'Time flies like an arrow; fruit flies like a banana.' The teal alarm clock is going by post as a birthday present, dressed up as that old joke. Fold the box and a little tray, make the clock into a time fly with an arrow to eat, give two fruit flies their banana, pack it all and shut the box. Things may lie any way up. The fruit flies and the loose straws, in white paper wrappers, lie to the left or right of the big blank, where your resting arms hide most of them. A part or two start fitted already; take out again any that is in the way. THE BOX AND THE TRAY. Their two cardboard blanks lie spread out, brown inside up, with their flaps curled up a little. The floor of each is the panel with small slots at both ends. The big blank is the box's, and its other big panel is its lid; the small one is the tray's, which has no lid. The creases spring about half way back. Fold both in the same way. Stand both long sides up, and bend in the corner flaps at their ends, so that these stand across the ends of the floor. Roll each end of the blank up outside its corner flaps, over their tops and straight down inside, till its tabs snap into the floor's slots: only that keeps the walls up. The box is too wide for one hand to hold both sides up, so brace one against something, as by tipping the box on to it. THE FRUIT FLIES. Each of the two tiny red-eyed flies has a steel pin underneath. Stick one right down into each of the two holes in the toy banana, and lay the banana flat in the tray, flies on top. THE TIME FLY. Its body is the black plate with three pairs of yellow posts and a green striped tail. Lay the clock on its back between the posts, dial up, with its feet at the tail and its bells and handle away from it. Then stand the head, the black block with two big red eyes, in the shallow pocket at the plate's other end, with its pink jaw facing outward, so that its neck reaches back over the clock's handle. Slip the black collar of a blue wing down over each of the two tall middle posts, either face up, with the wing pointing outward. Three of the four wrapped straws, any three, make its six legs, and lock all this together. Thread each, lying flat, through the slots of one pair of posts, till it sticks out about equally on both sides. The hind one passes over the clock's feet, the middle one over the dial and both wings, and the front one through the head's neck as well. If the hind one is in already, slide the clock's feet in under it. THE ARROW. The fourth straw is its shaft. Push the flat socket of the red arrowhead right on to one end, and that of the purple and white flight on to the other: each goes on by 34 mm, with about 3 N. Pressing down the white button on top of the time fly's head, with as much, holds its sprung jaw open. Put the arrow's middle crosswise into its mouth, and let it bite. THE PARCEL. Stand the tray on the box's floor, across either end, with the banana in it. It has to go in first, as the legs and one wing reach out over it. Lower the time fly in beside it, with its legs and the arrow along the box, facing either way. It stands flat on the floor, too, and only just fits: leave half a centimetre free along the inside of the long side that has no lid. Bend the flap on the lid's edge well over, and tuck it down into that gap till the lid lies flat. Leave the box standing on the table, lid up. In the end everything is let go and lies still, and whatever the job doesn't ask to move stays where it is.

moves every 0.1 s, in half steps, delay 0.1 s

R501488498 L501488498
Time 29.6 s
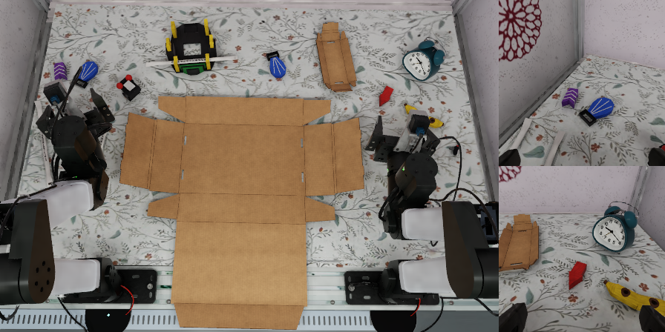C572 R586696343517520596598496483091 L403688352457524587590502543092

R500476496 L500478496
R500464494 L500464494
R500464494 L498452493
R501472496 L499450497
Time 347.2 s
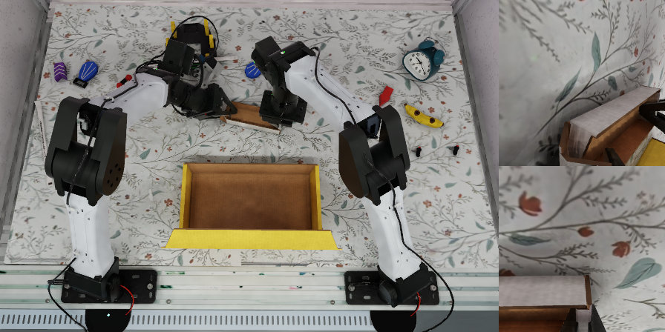C572 R520717348501600493598497478008 L490716357572569505569429485027

L504486501
L504486501
L504488501
L504490501
L502492501
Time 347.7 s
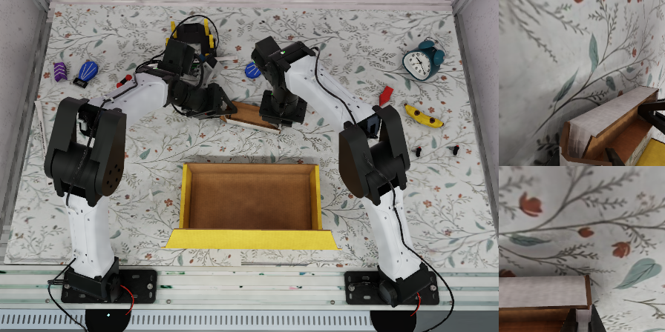C572 R520717348501600493598497478008 L490715357572569506569430484027

L502492501
L502494501
L499494504
L493492506501500496500
L490492509500498496505
L485492511500496496505
L482492513500496496505
L482492513500496496500
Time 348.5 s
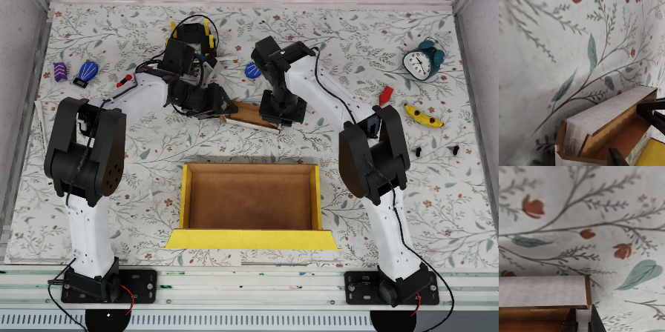C572 R520717349501600493598498478008 L490715357572569506569429484032

L482494513
R501500496 L483494511
R503500497 L486496510
R503500497 L488496510
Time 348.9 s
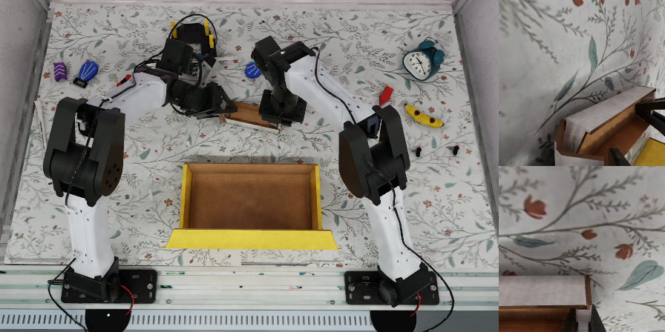C572 R520717349501600494598498478008 L490715358572569506569429485033

R503500497 L489492507498498493500
R501500496 L492488505497500490500
R501500496 L494484504496500488500
R501500496 L497484501496502488500
R501500496 L503484499496502488500
R501500496 L506484496496504488500
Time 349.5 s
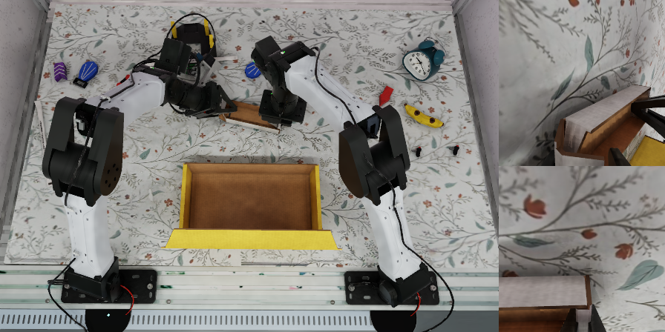C572 R520717349501600493598498478008 L490714357574567505567427485034

L508486495498504489500
L508486495497504490500
L508488497497504490500
L508486497499504491500
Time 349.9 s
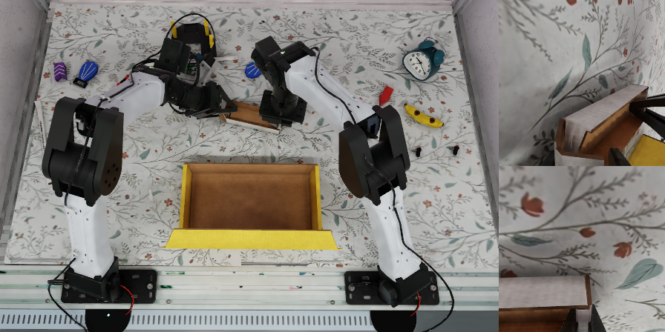C572 R520717348501600493598498478008 L490714357575566505566426485034

L508488497499504491500
L507486498499504491500
L508488497499504491500
L507488498499504491500
L506488496499504491500
L507488498499504491500
L507488498499504491500
L508488497499504491500
L505488498499504491500
L507488498499504491500
L505488498499504491500
L500488500499502491500
L494488504499500491500
L488488508499498491500
L485488511499498491500
L488488508499498491500
L485488511499498491500
L480488514498496493500
L482490513498496493500
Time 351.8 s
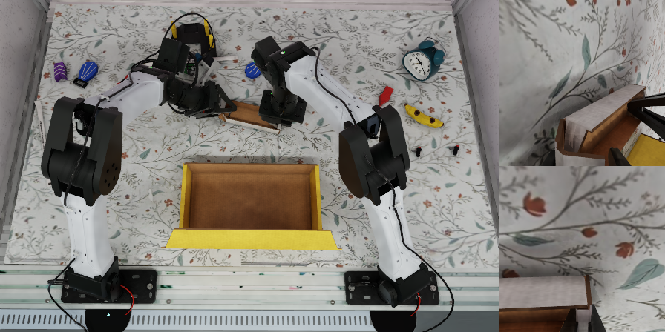C572 R520717349500600493598498478008 L489713357576565505565425486034

L480490514500496494500
L477492515500494496500
L479492516500496496500
L482494514
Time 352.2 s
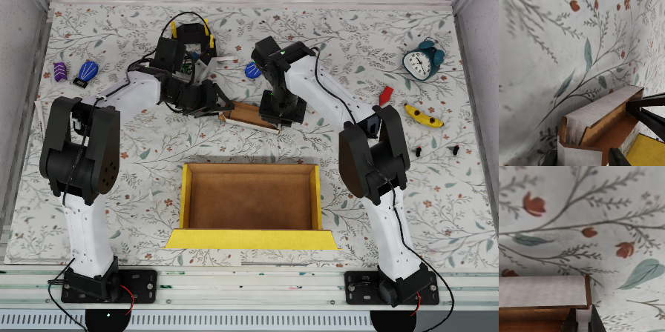C572 R520717348500600493598498478008 L488713358576564505564425487034

L485494511
L488494510
L488494510
L488494510
L488494510
L488496510
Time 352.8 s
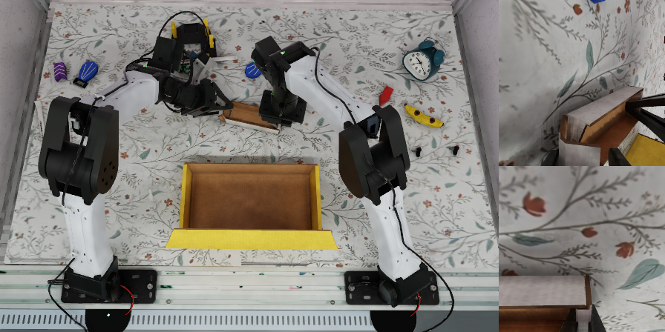C572 R520717348500600493598498478008 L487712359577564506564424488034

L488496508
L493496506
L498498506
L499498504
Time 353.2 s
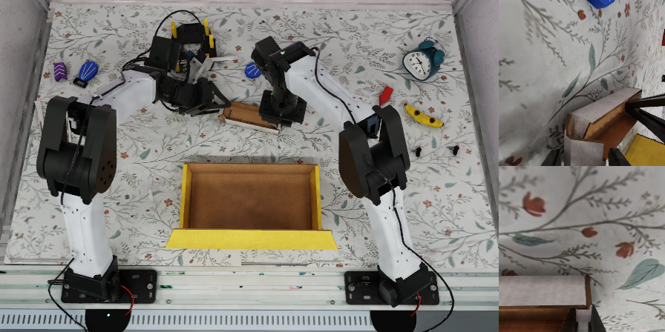C572 R520717348500600493598498478008 L486712359577563506563423488034

L499498504
L499498504
L499498504
L499498504
L499498504
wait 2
L497504501
L498504499
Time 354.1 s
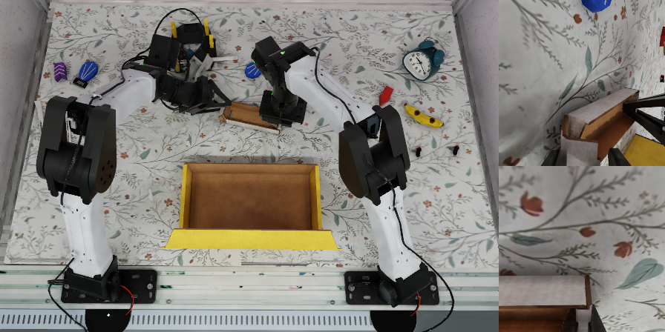C572 R520717348501600493598498478008 L486711360578563507563423488034

L498504499
L499506497
L499506497
L499506497
L499506497
L498506499
L499506497
L501506498
L501506498
L501506498
L501506498
L501506498
L501506498
L501504498
L501504498
L501504498
L501504498
L501504498
L501504498
L501504498
L501504498
L501504498
L501504498
L501504498
L499504497
L498504499
L501504498
L501504498
L501504498
L498504499
L504504495
L509504493499502502500
L512504492
L512504492
L515504489499504502500
L517504489
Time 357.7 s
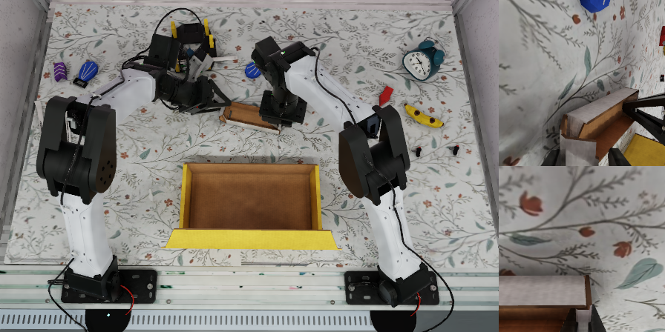C572 R520717348501600493598497478008 L486711360578563506563423487034

L520504486
L521504484500506500500
R497500503 L523504485
R494500504 L523502483
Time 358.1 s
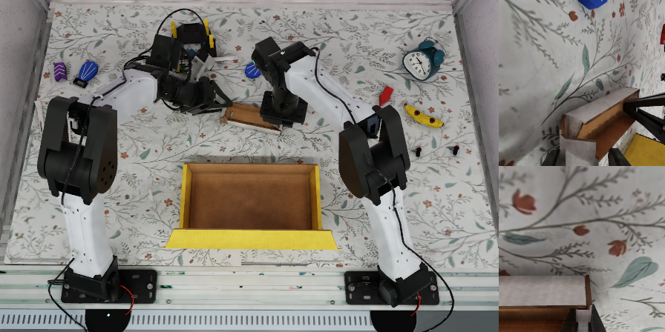C572 R521717348502600492598496479008 L487711359577563506563424487034

R492500503 L526502482500506500500
R492500503 L529502481498508499500
R491500507 L526502482498506499500
R490500509504500506500 L523500483498506499500
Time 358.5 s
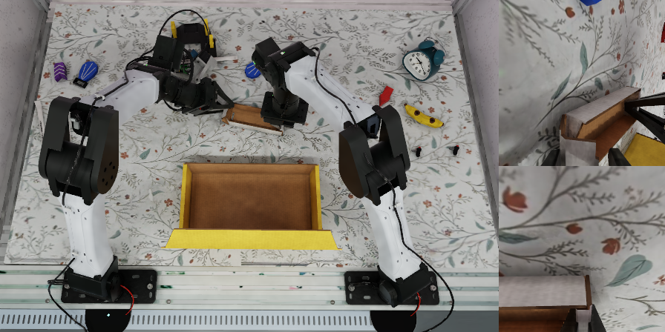C572 R522717347504600492598494479008 L488712359577563505563424486034

R488500508504500506500 L523500483
R488500508504500506500 L523500485
R488500508504500506500 L523500485498506499500
R490500509504502506500 L523500483
R490500509504502506500 L523500483498506499500
R490500509502502505500 L523500485
R491500507 L523500485
R490500509 L523500485
R488500508504500506500 L523500483498506499500
R488500508504500506500 L523500485
R488500508504500506500 L523500485
R491500507 L521500484
R491500507 L520500486
R491500507 L512500490498504499500
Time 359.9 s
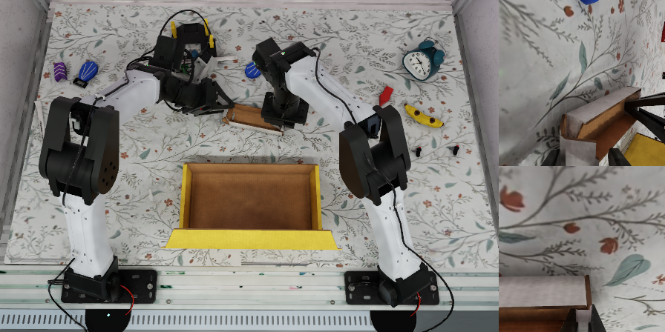C572 R522717347504600492598494479008 L488712359577563505563424486034

R488500508 L506500496498502499500
R488500508 L501500498498500499500
R488500508 L495500502499498497500
R488500508 L496500500
R488500508 L490500503
R488500508 L485500507498496499500
R489500507 L485500507
R491500507 L485506507
R491500507 L483510506496496499500
R491500507 L483512506496496499500
R493500506 L485512505
